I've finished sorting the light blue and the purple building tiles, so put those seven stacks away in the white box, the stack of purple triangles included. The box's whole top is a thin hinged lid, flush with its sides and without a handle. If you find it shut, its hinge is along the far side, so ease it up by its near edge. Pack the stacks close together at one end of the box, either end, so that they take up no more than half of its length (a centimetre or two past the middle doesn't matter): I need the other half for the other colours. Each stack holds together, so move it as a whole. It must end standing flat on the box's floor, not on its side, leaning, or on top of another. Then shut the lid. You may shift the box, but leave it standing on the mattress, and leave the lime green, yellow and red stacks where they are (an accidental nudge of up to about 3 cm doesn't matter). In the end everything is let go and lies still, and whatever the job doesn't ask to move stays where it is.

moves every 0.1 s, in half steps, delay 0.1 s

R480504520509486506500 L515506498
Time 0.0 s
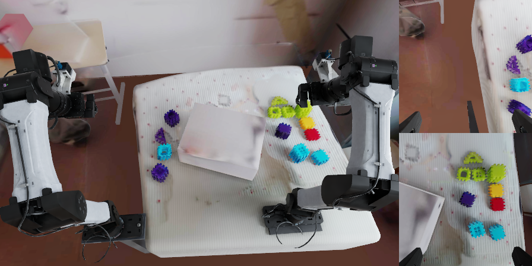C558 R584642372497589546600500506095 L406642362497588547600500505095

R462506540516474510500 L529512493500498500500
R423514570531446523500 L564526484
R392512593546422531500 L587530476506494502500
R369516603554406539500 L612538468508492500500
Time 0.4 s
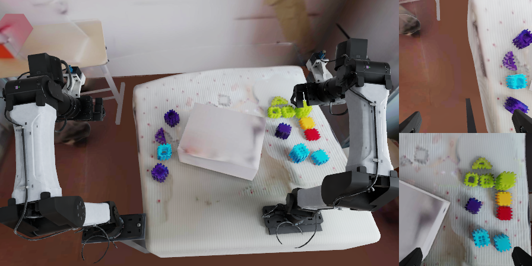C558 R577648378483585549597507522095 L416647360500589545600500500095

R361512608559398543500 L618540468508490500500
R362516604561396543500 L622544471507490498500
R366520596558396545500 L625548476507490498500
R369522585558396545500 L629552477507492496500
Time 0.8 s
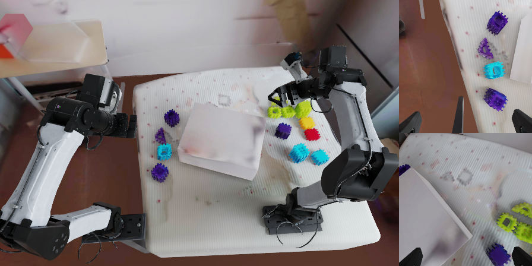C558 R560657393444568547575516564095 L441656353504590544600500491095

R373520578558398547500 L631550475507494496500
R375524570555400550500 L634550478505494495500
R378516569554402552500 L638554479503498495500
R384510560549410550500 L641558476503500497500
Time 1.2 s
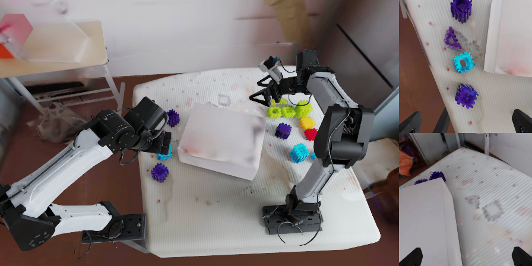C558 R543669408415547524533513593095 L465666346508590542598500482095

R393512544536418549500 L642558474503502497500
R417520525521438539500 L633554474502504499500
R439530511507458529500 L626548478503506497500
R467554499501478519500 L595528484505504497500
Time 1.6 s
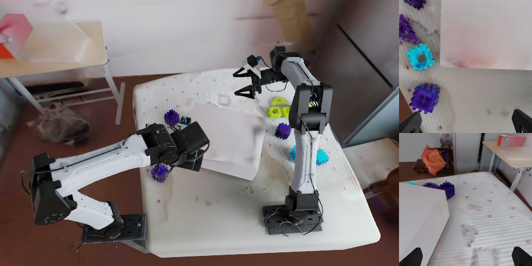C558 R529678421405532498497497600095 L487678338509592538597501474095

R483572508505492512500 L571512490504506499500
R490572499497498510500 L537498500
R492570492489500509500 L517492507506498500500
R492542492489500509500 L504490509506496502500
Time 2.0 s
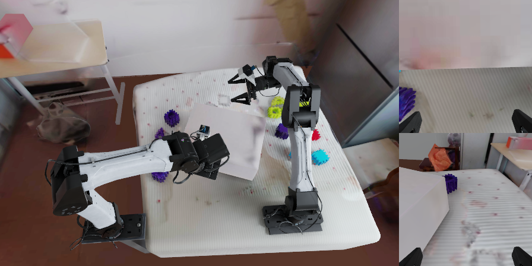C558 R528689421405531495494495600095 L496681336511592538595500470095

R491522494489500509500 L502490509506496502500
R491506495489500509500 L500490508506498502500
R491502494487500509500 L500490506
R492502492487500509500 L498492506
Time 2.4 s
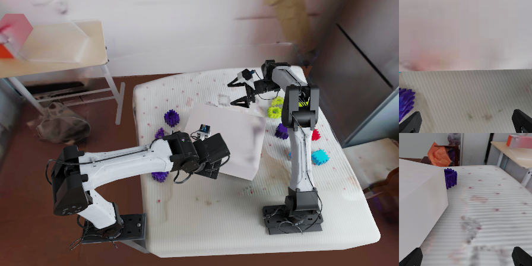C558 R528692422405531496494494600095 L496681337511591539596500471095

R492502492485500508500 L499496504
R492502492487500509500 L496500501
R494500492490498506500 L496502499
R496496493493498504500
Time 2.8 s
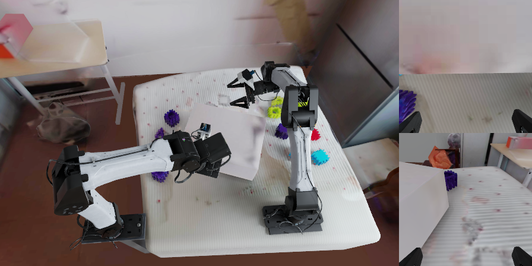C558 R527693421404528495494498600095 L496680337511591541596501472095

R497494495
R499492498
R499492502
R499494502506500500500
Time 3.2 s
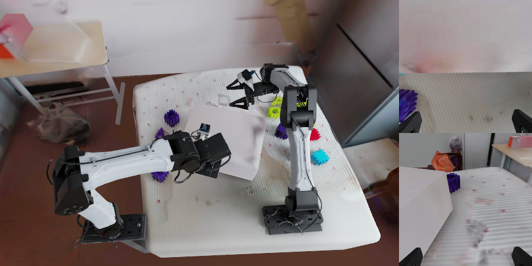C558 R527693420404526493494502600095 L496680337510591540596502472095

R499494502
hold
hold
hold
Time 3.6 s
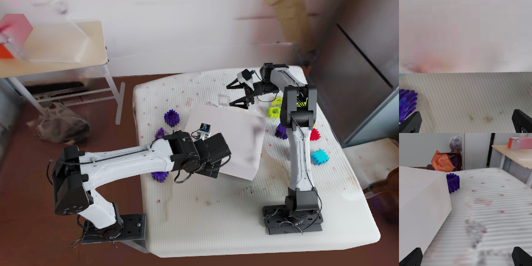C558 R527693420404526494494501600095 L496680337510591540596502472095

R502494501
R502492501
R502490501
R500490500
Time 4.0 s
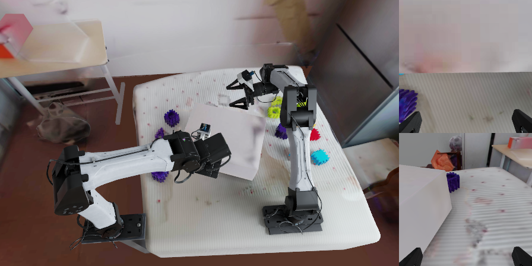C558 R527693420404526494494501600095 L496680337510591540596502472095

R485490502505502497500 L504516499492502500500
R468490504507502498500 L508532500485502500500
R450492495509502496500 L512562503472504503500
R440494492509502496500 L515584506462506502500
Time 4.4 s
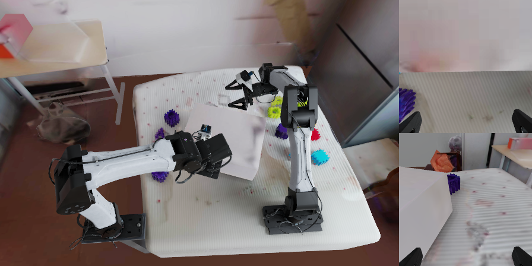C558 R523692418404526494493499600095 L497684337509593536596502471095

R456500480505500495500 L510584515464506505500
R475504477503500495500 L508574517468506504500
R496506491 L507548521481506503500
R504510499502504494500 L509526529490504499500
